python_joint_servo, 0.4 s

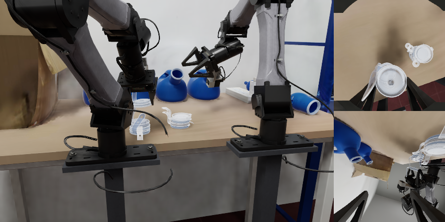R joints -4 100 72 -58 -64 74, 329 -65 176, 8 90 -42, -95 -5 -30, 90. L joints -26 48 32 -45 -1 -11, 192 115 98, 43 -19 -88, -27 -96 8, 62. Camera -577 173 276, 95 -17 -26, -17 -98 0
right.servo_j([-0.067, 1.744, 1.252, -1.015, -1.124, 1.292])
right.gripper.move(0.090)
left.servo_j([-0.458, 0.830, 0.558, -0.793, -0.009, -0.191])
left.gripper.move(0.062)

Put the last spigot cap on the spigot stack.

left.servo_j([-0.498, 0.827, 0.510, -0.814, -0.088, -0.218])
left.gripper.move(0.050)
